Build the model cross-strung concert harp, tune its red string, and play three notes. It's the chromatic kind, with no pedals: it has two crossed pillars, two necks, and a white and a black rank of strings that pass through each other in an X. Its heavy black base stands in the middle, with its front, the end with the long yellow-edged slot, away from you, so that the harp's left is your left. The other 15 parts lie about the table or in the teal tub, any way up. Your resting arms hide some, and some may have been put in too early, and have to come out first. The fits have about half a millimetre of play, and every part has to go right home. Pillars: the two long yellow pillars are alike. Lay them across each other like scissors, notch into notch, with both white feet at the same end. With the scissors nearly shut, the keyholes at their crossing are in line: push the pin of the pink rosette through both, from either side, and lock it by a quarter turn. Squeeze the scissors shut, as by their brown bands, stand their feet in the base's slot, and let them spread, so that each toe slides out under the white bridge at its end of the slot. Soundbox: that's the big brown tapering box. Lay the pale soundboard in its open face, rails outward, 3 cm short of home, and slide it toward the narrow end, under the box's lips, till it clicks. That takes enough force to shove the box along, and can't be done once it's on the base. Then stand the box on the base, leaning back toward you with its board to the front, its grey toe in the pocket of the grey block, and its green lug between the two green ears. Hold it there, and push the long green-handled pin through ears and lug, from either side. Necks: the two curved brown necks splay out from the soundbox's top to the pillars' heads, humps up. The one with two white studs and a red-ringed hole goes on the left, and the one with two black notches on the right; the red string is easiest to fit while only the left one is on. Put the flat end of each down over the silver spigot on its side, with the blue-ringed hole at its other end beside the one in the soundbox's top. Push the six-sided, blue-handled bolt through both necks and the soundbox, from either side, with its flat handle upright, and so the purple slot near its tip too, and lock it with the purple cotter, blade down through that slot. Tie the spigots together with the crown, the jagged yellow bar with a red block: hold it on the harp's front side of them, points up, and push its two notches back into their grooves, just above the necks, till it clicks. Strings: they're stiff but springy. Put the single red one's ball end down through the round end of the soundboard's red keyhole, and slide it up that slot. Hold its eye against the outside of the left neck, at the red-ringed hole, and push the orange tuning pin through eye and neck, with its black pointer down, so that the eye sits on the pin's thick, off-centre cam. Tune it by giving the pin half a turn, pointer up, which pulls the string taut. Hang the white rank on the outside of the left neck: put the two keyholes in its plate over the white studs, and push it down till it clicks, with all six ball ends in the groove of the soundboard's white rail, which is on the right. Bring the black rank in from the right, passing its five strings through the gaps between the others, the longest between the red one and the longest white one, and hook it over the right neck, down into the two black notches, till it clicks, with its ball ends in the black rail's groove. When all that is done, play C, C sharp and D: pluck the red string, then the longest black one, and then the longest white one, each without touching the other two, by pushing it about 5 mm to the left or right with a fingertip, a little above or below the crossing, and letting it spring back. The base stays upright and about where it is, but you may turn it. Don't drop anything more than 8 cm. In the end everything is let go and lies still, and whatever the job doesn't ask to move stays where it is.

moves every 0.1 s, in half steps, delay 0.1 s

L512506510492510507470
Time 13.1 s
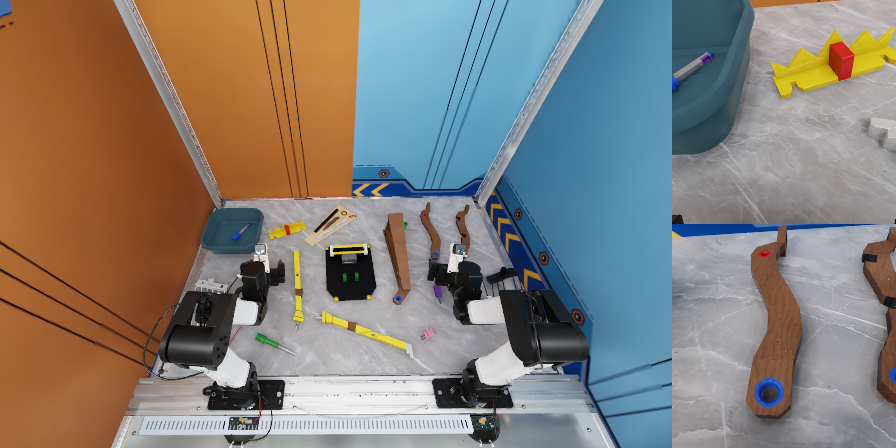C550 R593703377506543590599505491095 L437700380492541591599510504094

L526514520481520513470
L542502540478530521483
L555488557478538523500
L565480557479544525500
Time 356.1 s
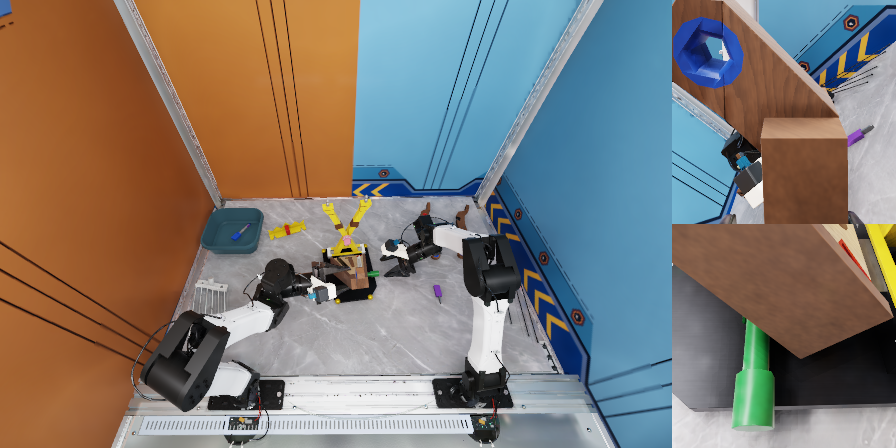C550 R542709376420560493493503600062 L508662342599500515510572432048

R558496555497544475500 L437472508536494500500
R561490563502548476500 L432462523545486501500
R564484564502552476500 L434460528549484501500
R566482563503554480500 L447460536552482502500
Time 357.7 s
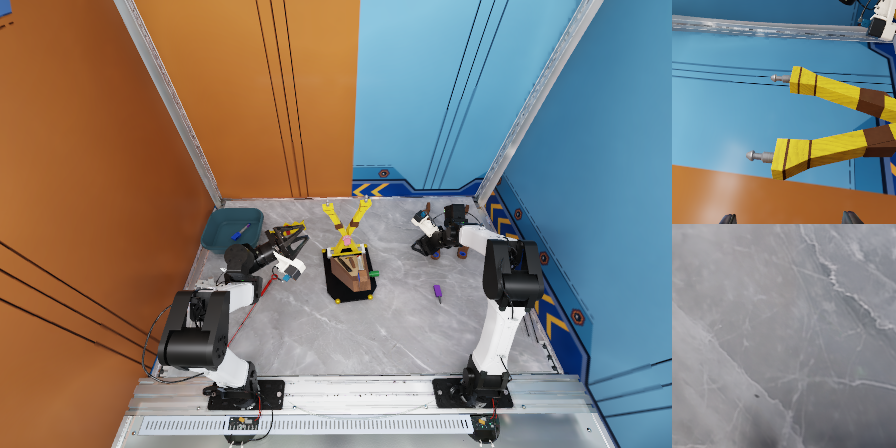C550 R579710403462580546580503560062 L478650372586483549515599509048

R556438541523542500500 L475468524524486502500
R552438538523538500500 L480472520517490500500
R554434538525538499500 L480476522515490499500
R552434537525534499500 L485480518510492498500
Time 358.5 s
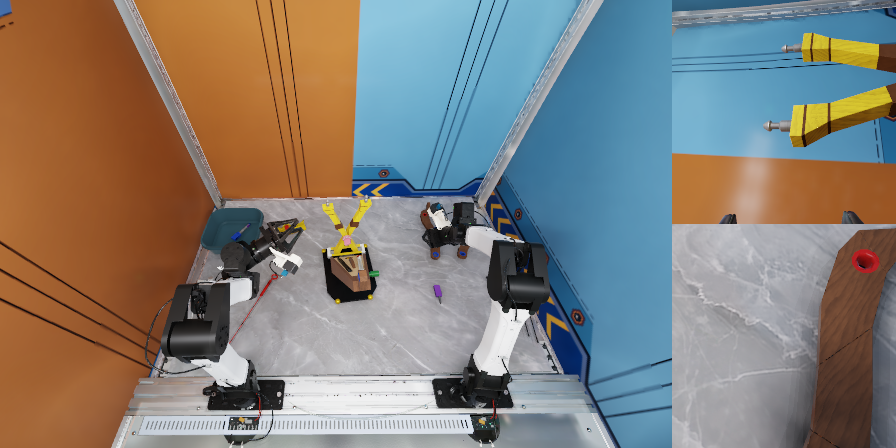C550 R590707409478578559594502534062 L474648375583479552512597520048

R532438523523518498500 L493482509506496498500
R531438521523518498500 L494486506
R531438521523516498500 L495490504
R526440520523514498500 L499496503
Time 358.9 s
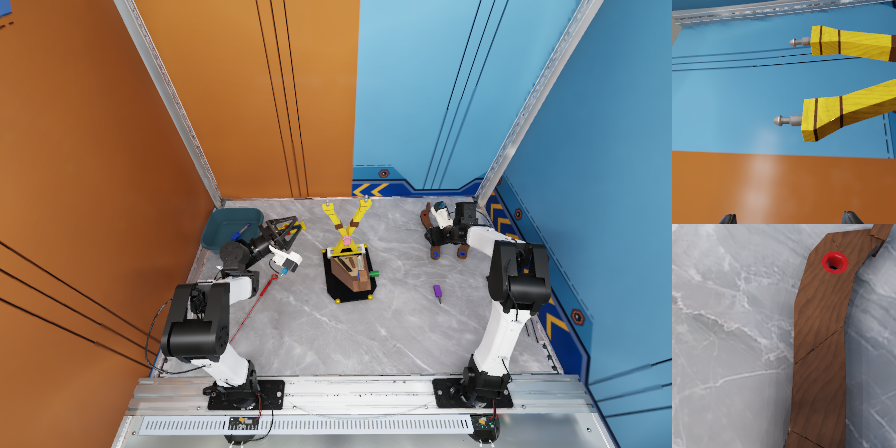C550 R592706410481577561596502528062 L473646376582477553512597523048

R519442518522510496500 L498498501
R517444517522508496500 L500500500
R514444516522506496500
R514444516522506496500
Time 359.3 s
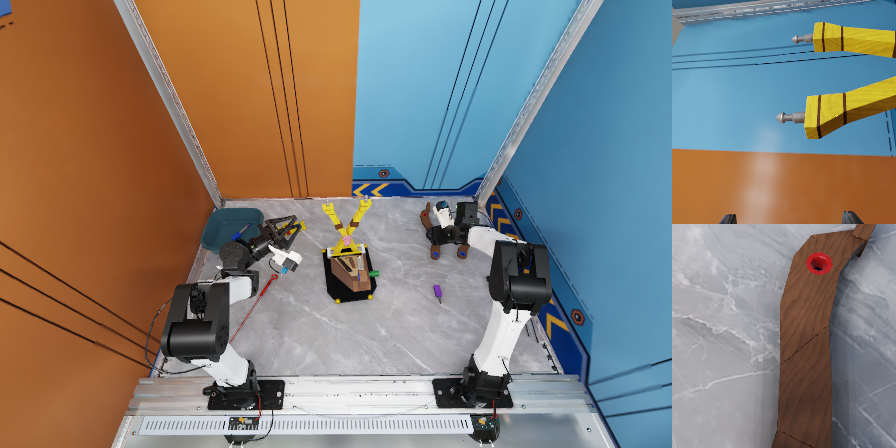C550 R593706410482577562597502525062 L473645376581477553512596524048

R514442516522506496500
R512446517520506497500
R510460516514504497500
R506484511508502499500
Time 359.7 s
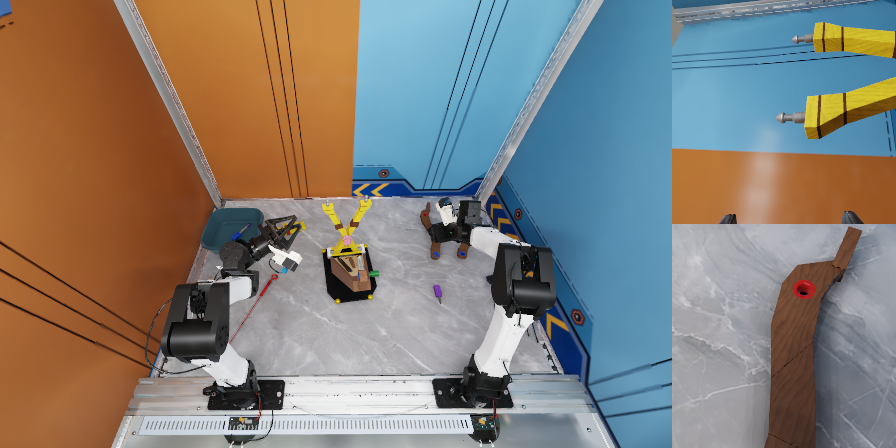C550 R595700412485572568597499523062 L473645376581477553512596524048

R501504504
R500508500
R499510498
R499510496
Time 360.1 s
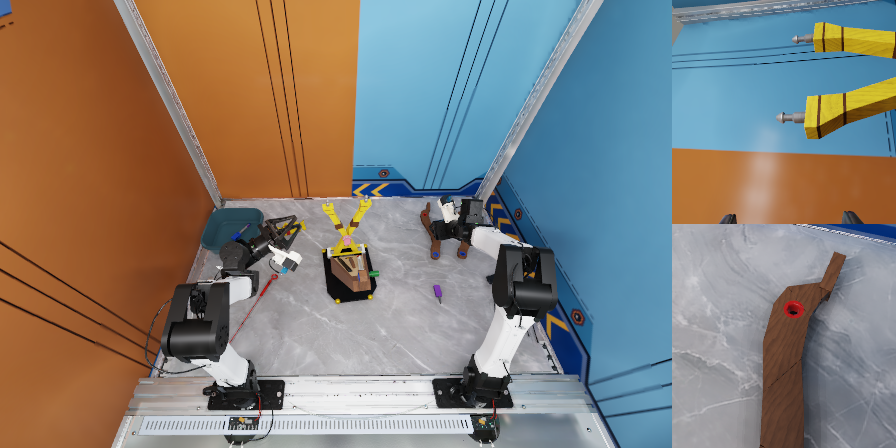C550 R595698413485570570597498523062 L473645376581477553512596523048

R499510496
R499510498
R499508498
R499508498
R499508498
R499506498
R497520514
R495532532
R491546546
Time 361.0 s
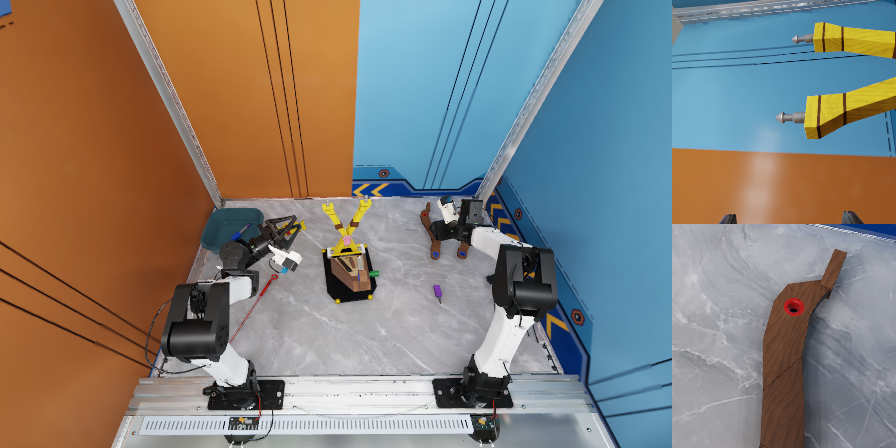C550 R595699413485570569597498523062 L473645376581477553512596523048

R486548556
R486532556
R486518554508500499500
R484506549508500499500
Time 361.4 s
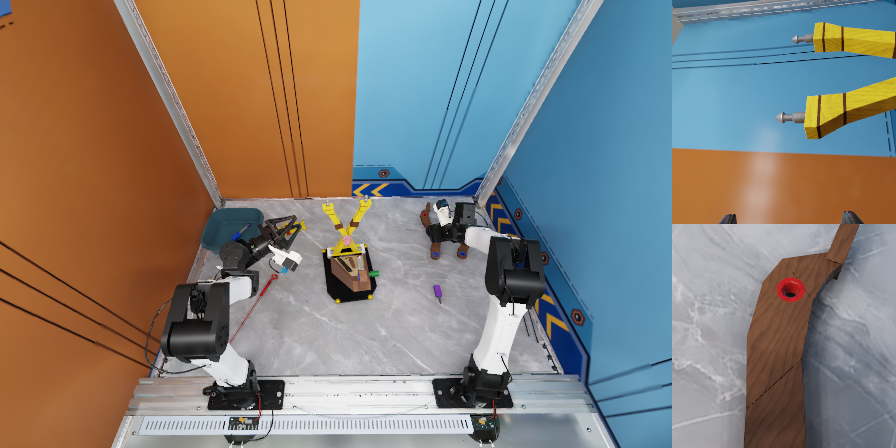C550 R595710417485573567598500522062 L473645376581477553512596523048

R486502543508500499500
R488504538506500500500
R488506536
R487508535
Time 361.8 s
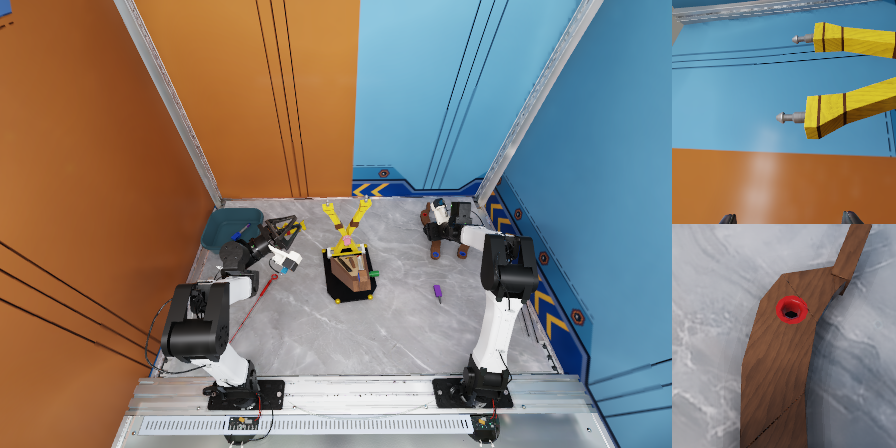C550 R594712422485572568598500522062 L473645376581477553512596523048

R486508533
R488504530
R488504530
R488502530
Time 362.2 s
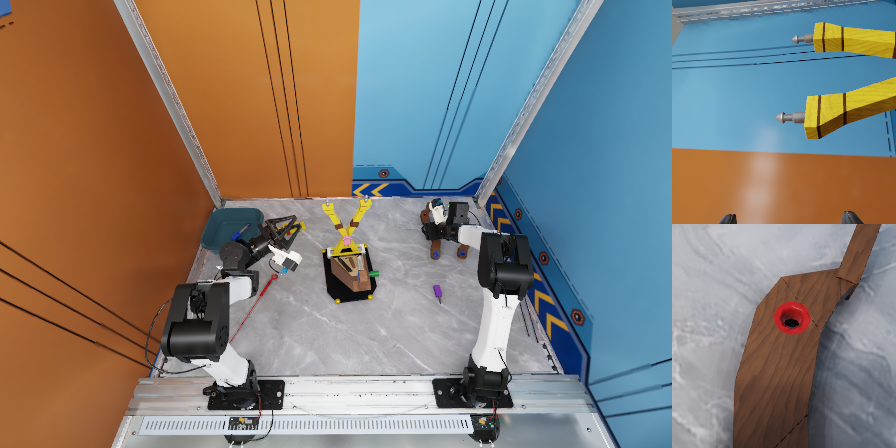C550 R594715424485572568598500522062 L473645376581477553512596523048

R488504530
R487500524
R489498521
R489496517
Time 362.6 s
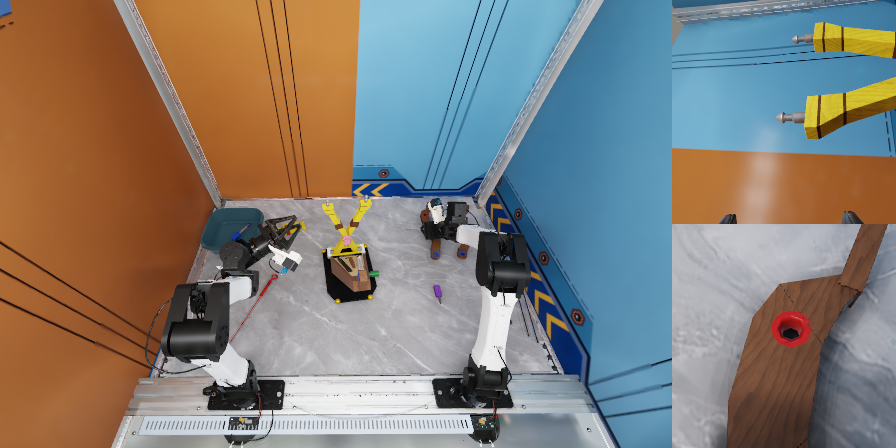C550 R594716426485572568598500521062 L473645376581477553512596523048

R489496517
R489496517
R491496516
R492496514
R495498508
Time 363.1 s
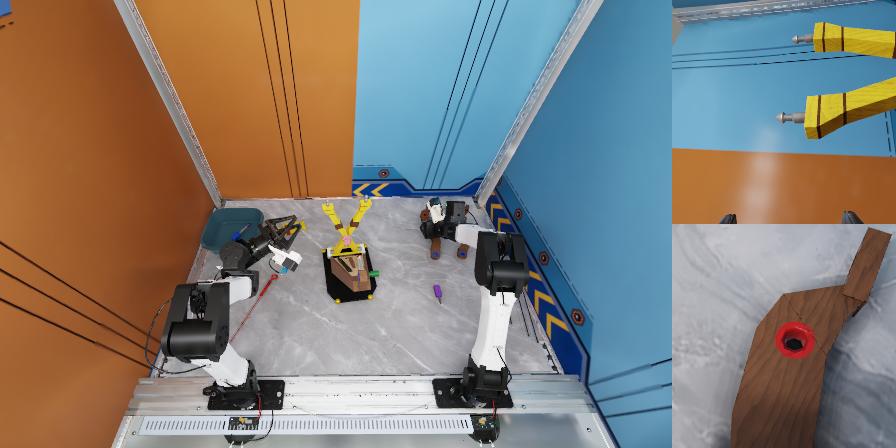C550 R593716427485571568598499522062 L473645376581477553512596523048

R499498504
hold
hold
hold
R500500500500500500460
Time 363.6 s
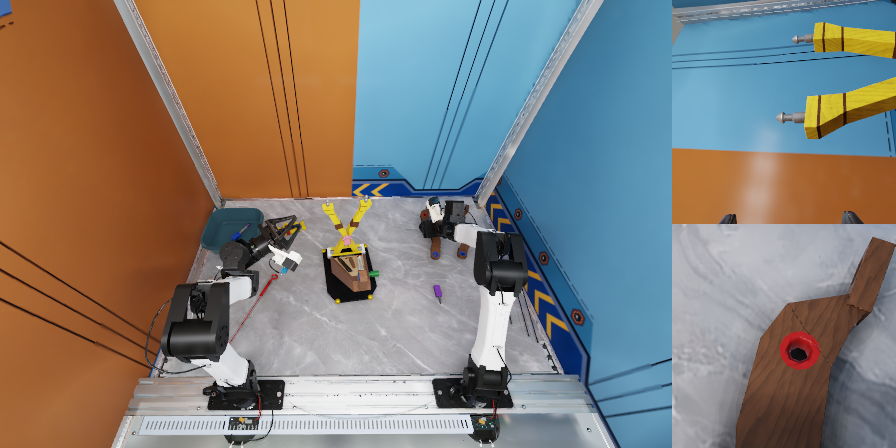C550 R592715428485571569598499522062 L473645376581477553512596523048

R500500500500500500460
R500500500500500500460
R500500500500500500471
R500500500500500500471
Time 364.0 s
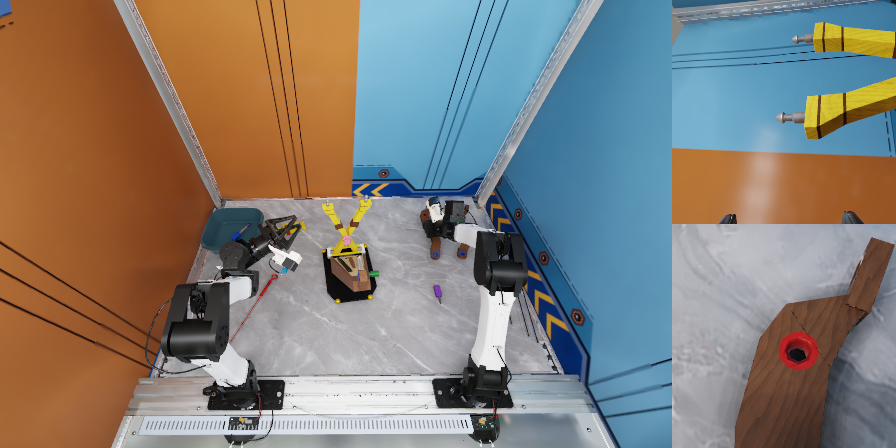C550 R592715428485571569598499522030 L473645376581477553512596523048

R500500500500500500471
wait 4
R499480498497500499490
R500462494496500499490
R495436498499500503490
R489414500504502505490
R474378503517502511490
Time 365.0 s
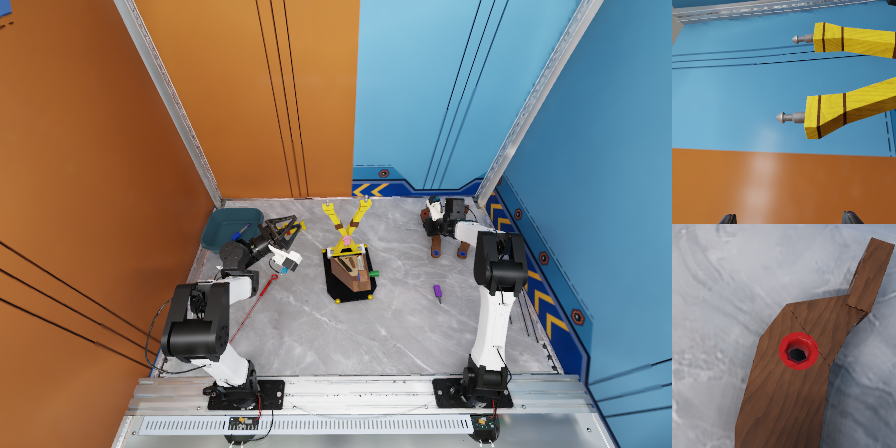C550 R592714428486572568598499521030 L473645376581477553512596523048

R457342505526502514490
R464354507526502512490
R456344501531500514490
R452344496532500518490
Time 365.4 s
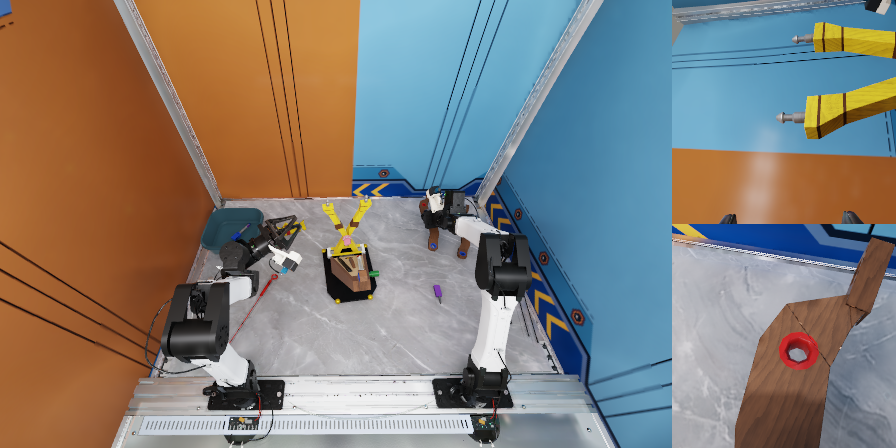C550 R588701430484566573598502520030 L473645376581477553512596523048

R445334488534500524490
R455362487530498519490
R451354484531496521490
R449354476532496523490
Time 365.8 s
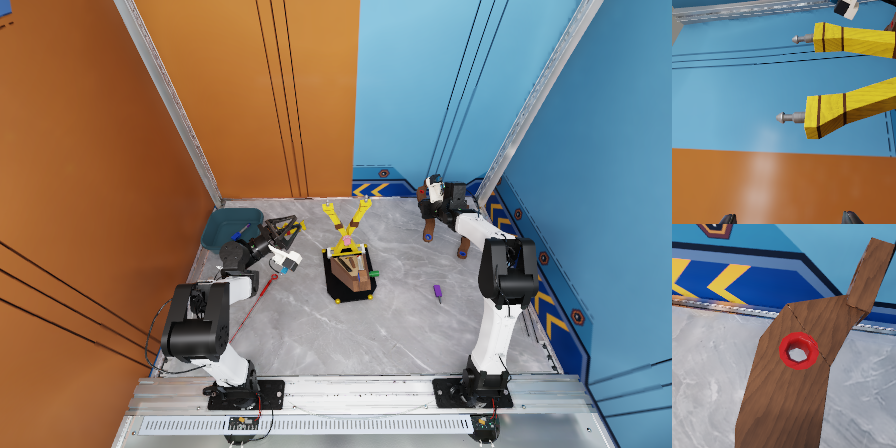C550 R581684430480556580598508519030 L473645376581477553512596523048

R443342467533496526490
R453366470529494521490
R454354466534492522490
R453350460534494524490
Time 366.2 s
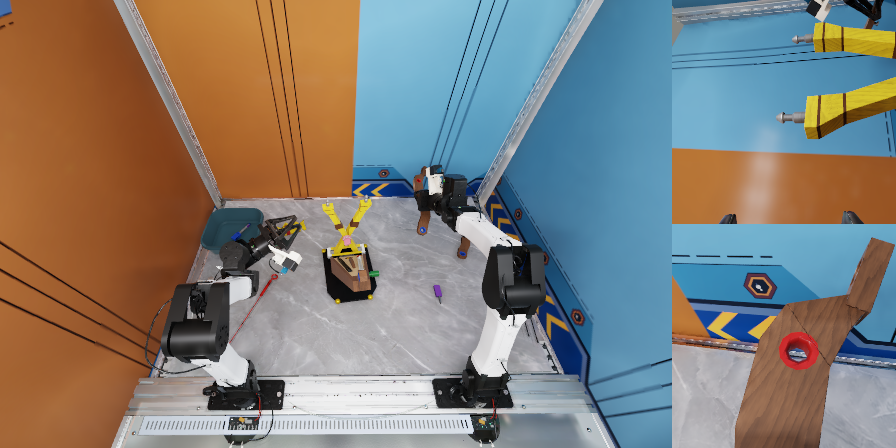C550 R574671428475547585597514521030 L473645376581477553512596523048

R448342444536492527490
R458364454530492523490
R456356450532490524490
R458354443533490526490
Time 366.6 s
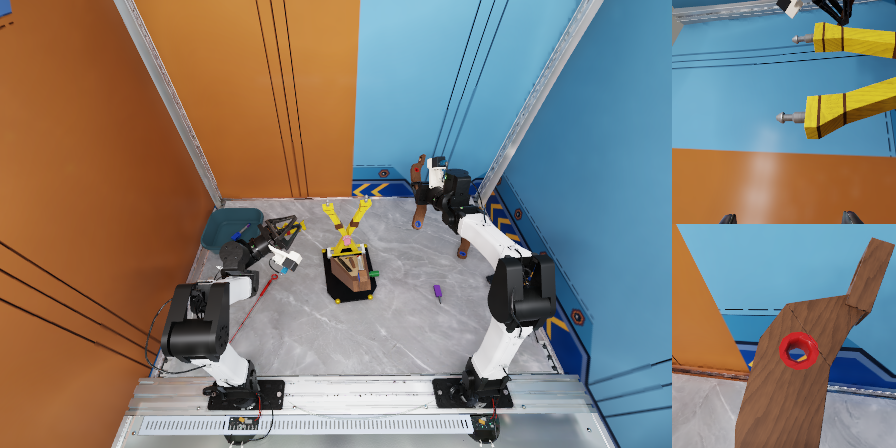C550 R567654424468533589594522525030 L473645376581477553512596523048

R453346430534490528490
R463372439529490521490
R464362430532488524490
R466362425533488526490
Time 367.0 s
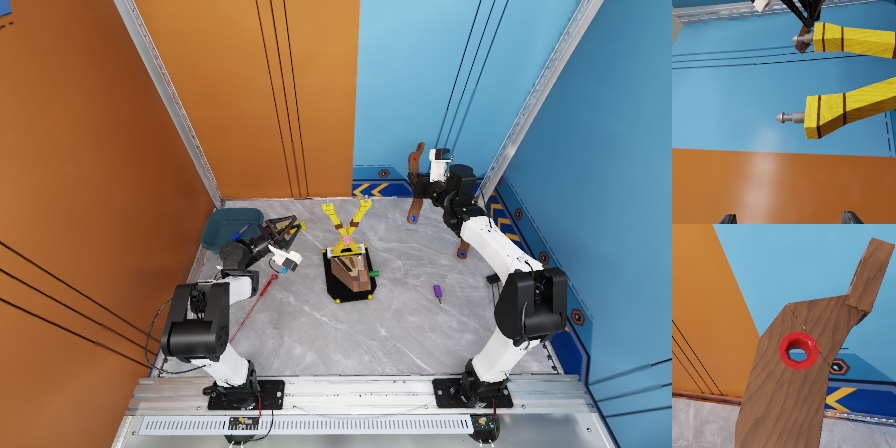C550 R560639418462520591590530531030 L473645376581477553512596523048

R463358409532486529490
R470380424527488522490
R472372417530486525490
R475374409531486527490
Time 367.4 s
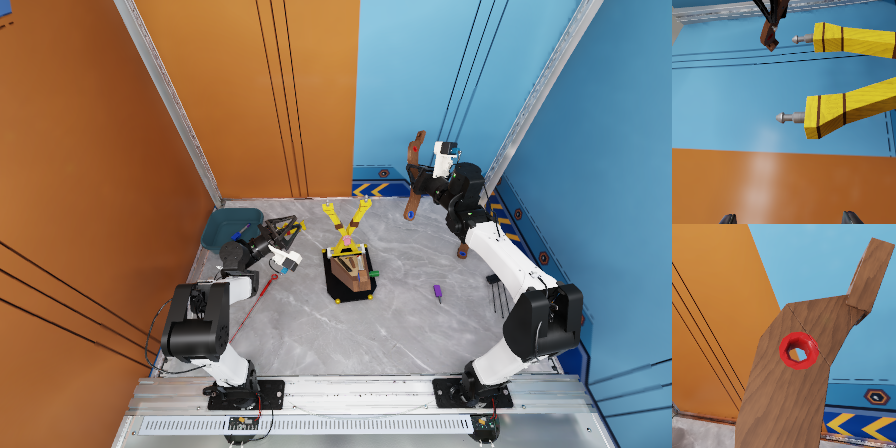C550 R555624409457506590585537538030 L473645376581477553512596523048

R472370395530482530490
R470360381532480531490
R482384404528484524490
R487390400528484524490
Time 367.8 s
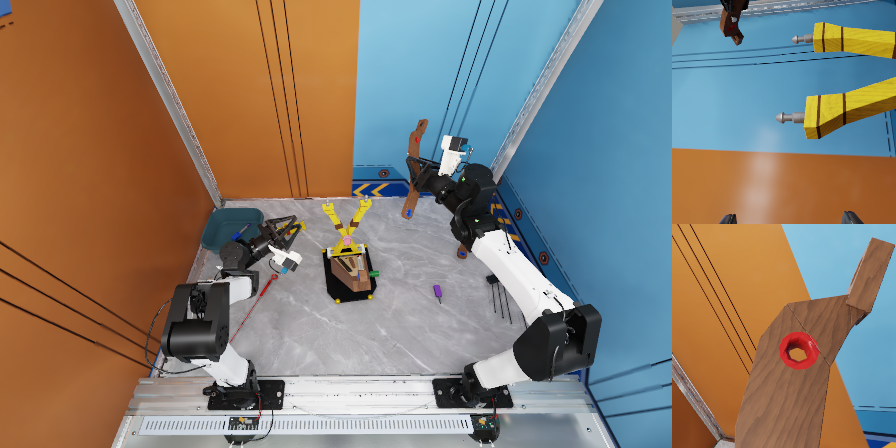C550 R550609398451491587577543548030 L473645376581477553512596523048

R486400397525480529490
R478400382523476534490
R464416390517468536490
R454434404512464538490
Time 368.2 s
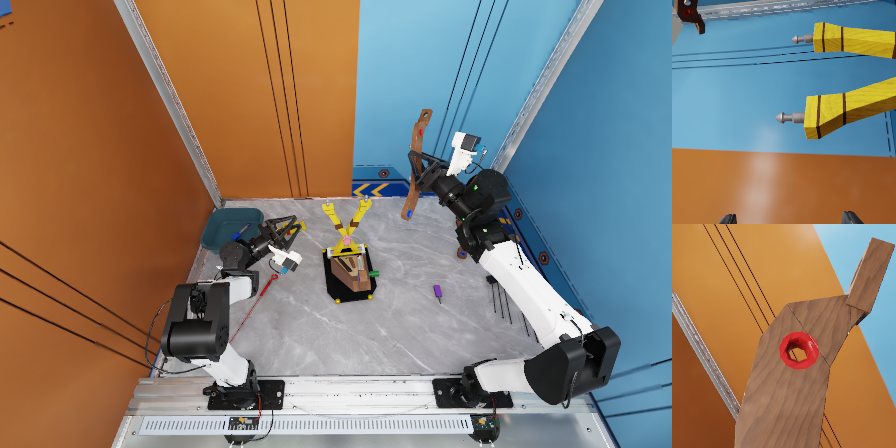C550 R546597386446477581566548558030 L473645376581477553512596523048

R443478438500464536490
R436518466488464532490
R455522480489474521490
R454530489486474520490
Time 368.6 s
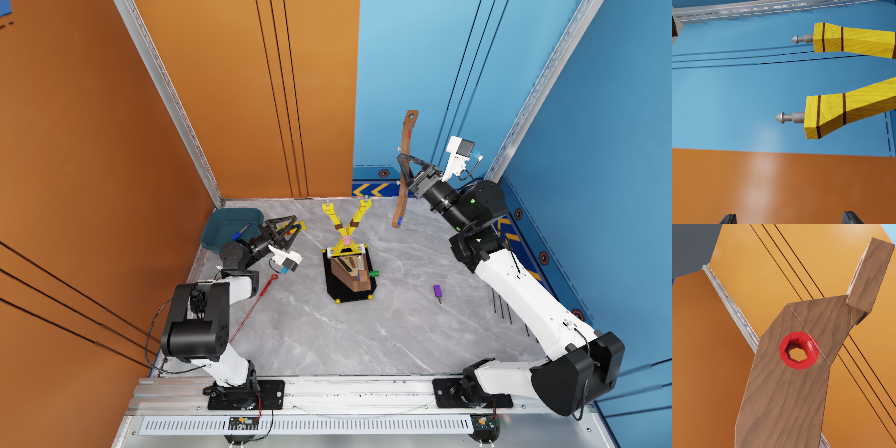C550 R536594378437468571545559567030 L473645376581477553512596523048

R449536489484472521490
R457530486487476517490
R450536484485474518490
R449538482483472519490
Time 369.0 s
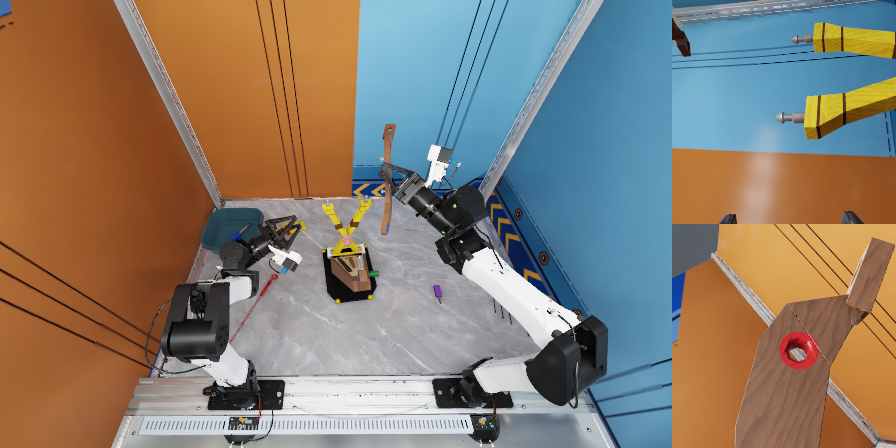C550 R528601378431470566532569565030 L473645376581477553512596523048

R458526479489476517490
R454534478485474516490
R450538474483474517490
R459528475487478516490
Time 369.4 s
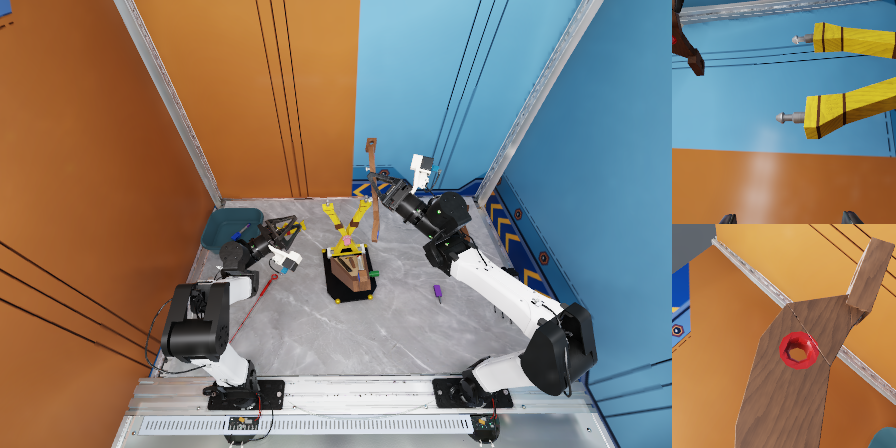C550 R520607377425471560518578560030 L473645376581477553512596523048

R454536472485476516490
R453540470481474518490
R462530471487478516490
R458538466484476514490
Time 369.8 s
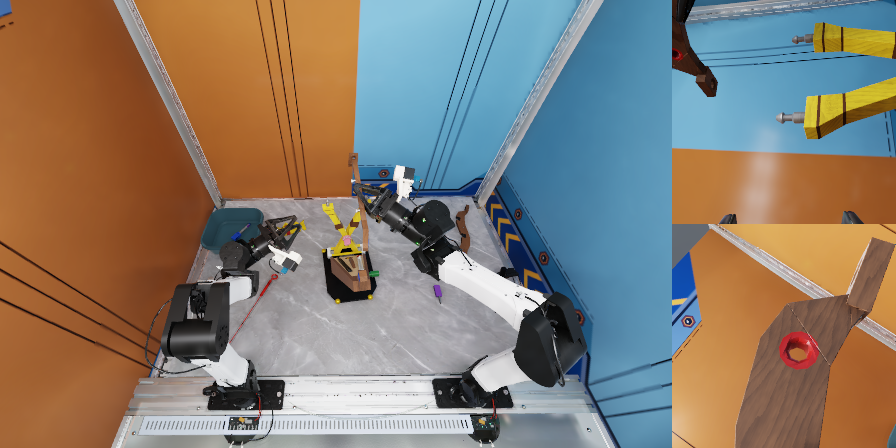C550 R511614374420473554506585552030 L473645376581477553512596523048

R459538464482474515490
R467528467488478513490
R469528467487480511490
R473524467491482510490
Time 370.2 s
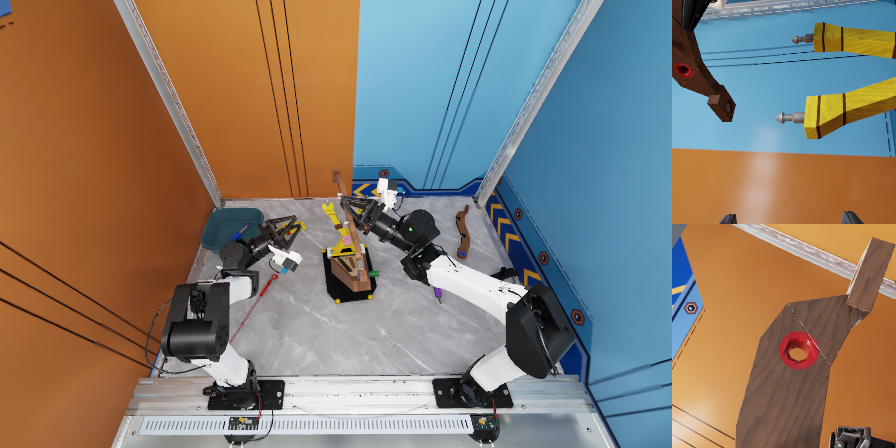C550 R503622370416475547496591542030 L473645376581477553512596523048

R482516468495486508490
R489520474498490507490
R495522481499494504490
R498520484501496504490
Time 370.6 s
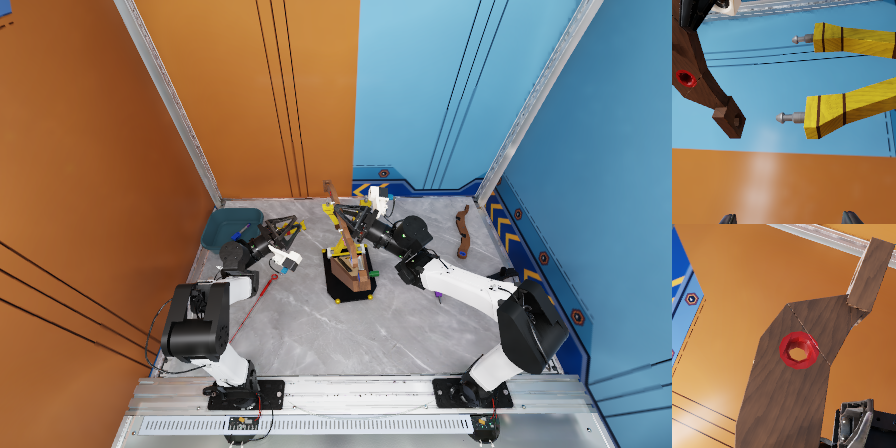C550 R499626368413475543491593536030 L473645376581477553512596523048

R500518487
R502514489
R505514490
R505516490
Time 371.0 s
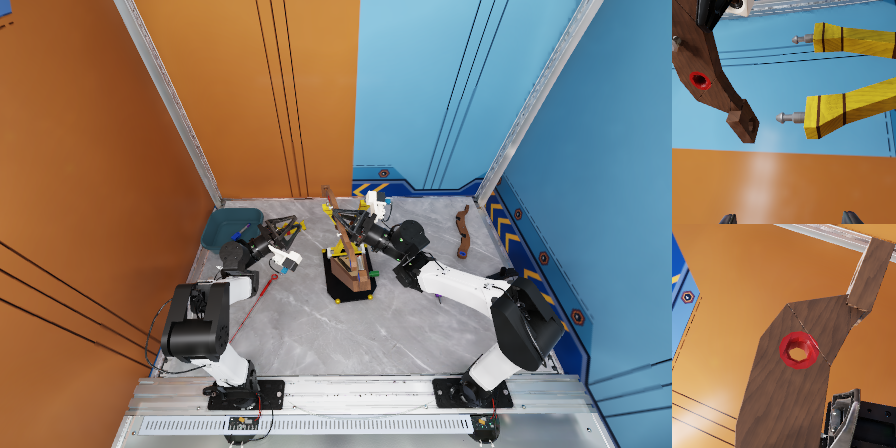C550 R498629367413475543490593534030 L473645376581477553512596523048

R504516488504500501490
R504514488
R506506487
R507500489
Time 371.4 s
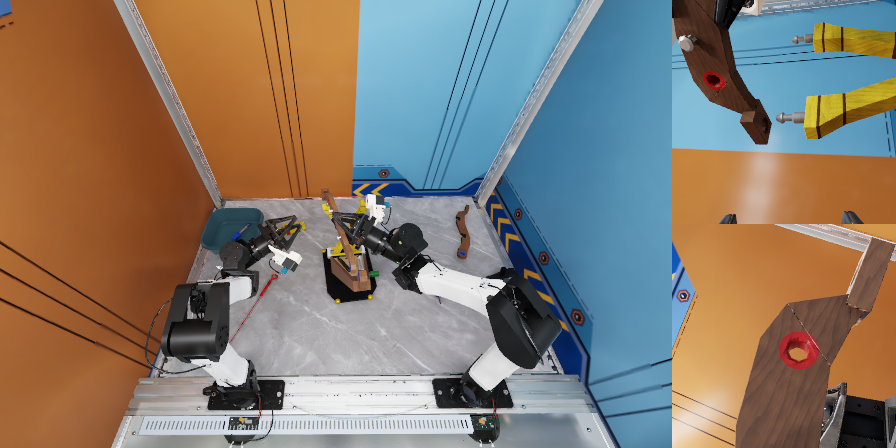C550 R498632367413476542490594533030 L473645376581477553512596523048

R507500491
R507500491
R507500491
R505502492
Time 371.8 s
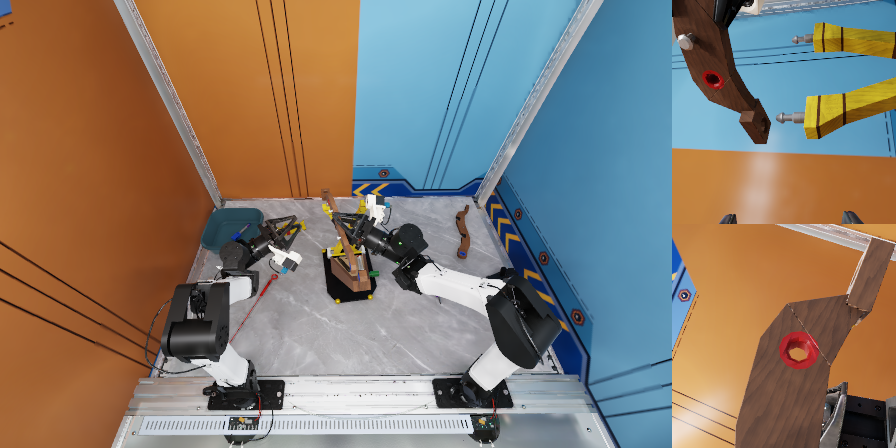C550 R498632367413475542490594534030 L473645376581477553512596523048

R505500492
R504494492
R504492494
R502490495
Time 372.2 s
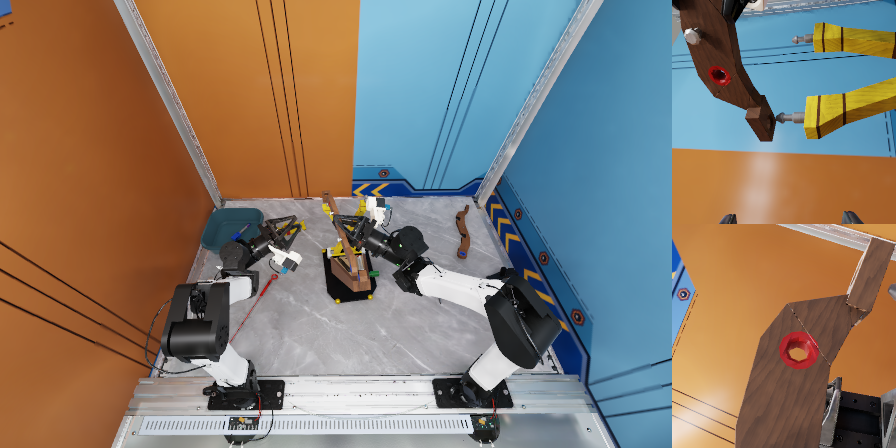C550 R499633366413475542490593534030 L473645376581477553512596523048

R502492495
R501492497
R501494497
R501494497
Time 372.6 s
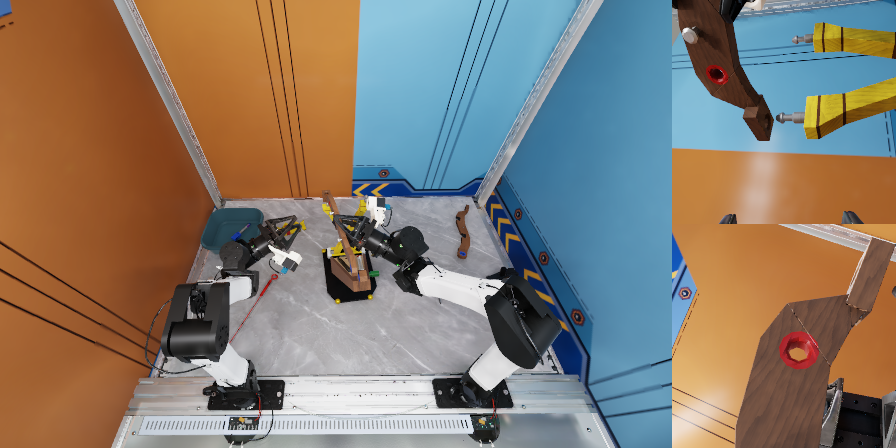C550 R499633366413475542490593535030 L473645376581477553512596523048

R501494497
R501494497
R501494497
R501494497
R501494497
R501496497
hold
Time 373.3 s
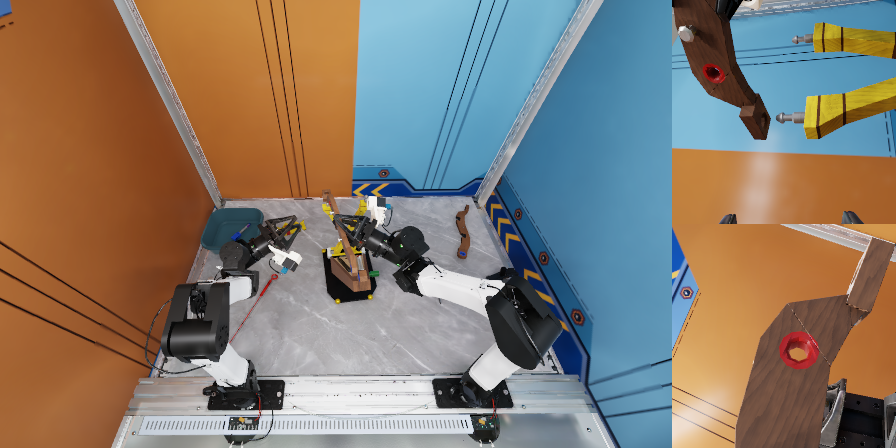C550 R499632366413474542490593536030 L473645376581477553512596523048

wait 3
R500506500
R502508499
R502514499
R502518499
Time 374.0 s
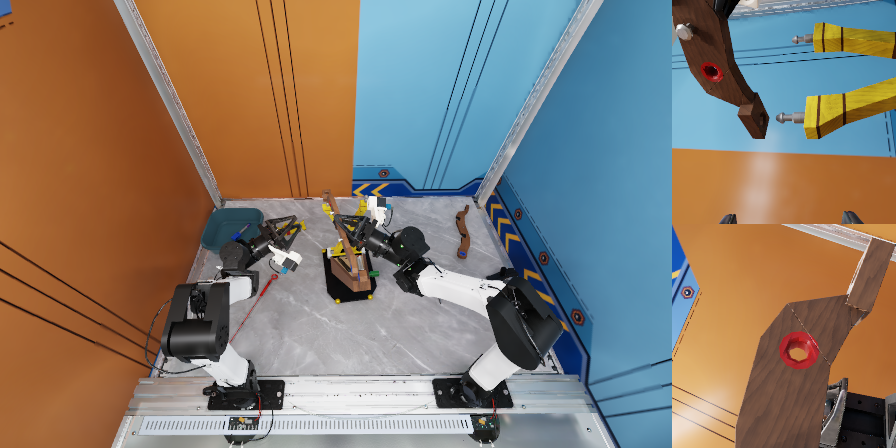C550 R499633366413474542490593536030 L473645376581477553512596523048

R502514499
R500508500
hold
hold
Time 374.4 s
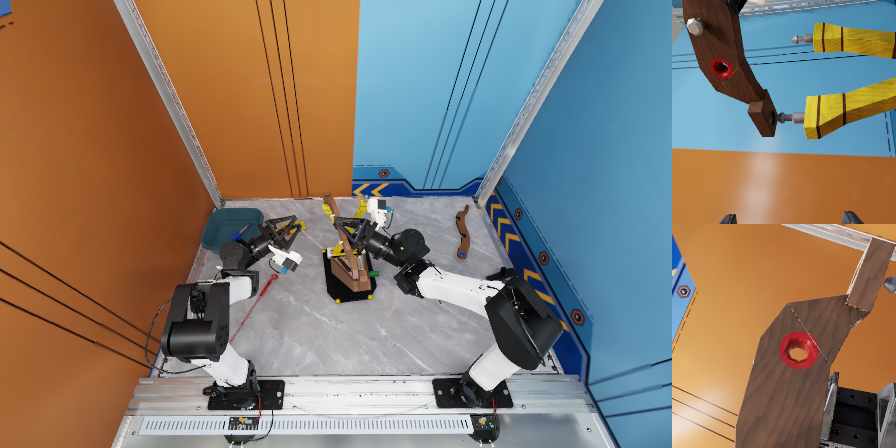C550 R499634365413475542490593535030 L473645376581477553512596523048

R499506503
R499506503
R499508503
R497508503
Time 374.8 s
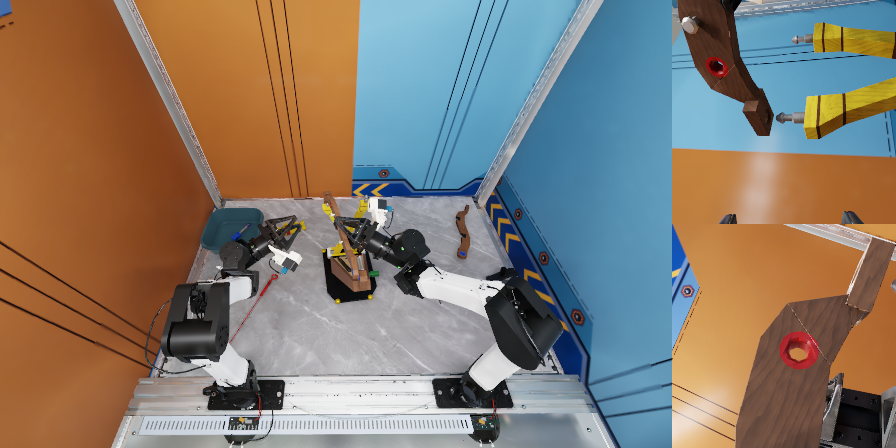C550 R499634365413474542489593536030 L473645376581477553512596523048

R497510503
R497510503
R497510503
R497510503
R497510503
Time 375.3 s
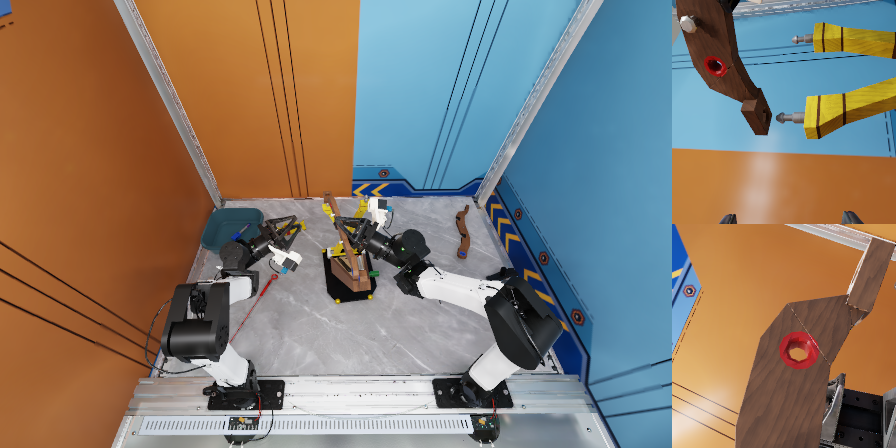C550 R499634365413473542489592537030 L473645376581477553512596523048

R499506503
hold
hold
hold
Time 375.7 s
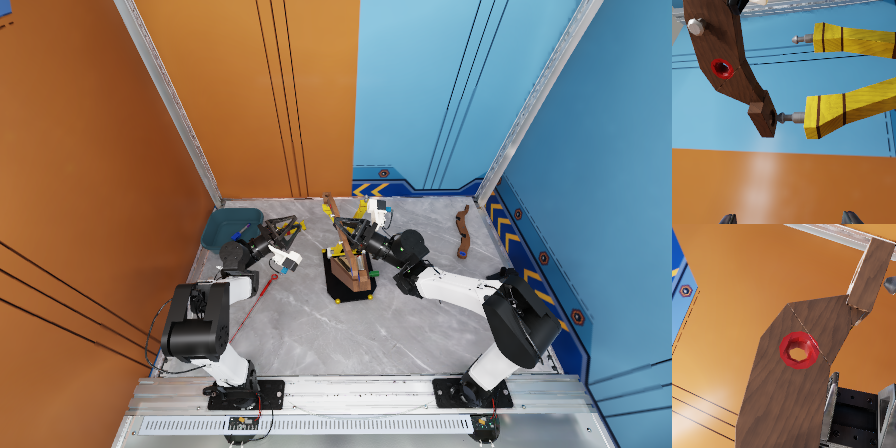C550 R499635365413474542490593536030 L473645376581477553512596523048

R500504500
R500506500
R500512500
R500514500
R500514500
R500512500
